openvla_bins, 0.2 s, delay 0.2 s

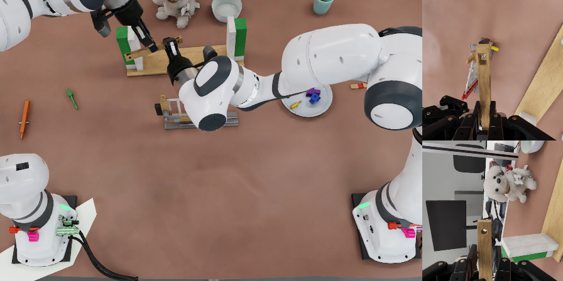R -127 -281 1161, -34 -69 64, 13 63 76, 28. L -173 -278 1151, 37 52 77, -34 -70 63, 14. Camera 1232, -1 -41 -91

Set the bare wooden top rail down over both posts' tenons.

139 141 116 127 127 126 81 133 134 131 131 129 133 0
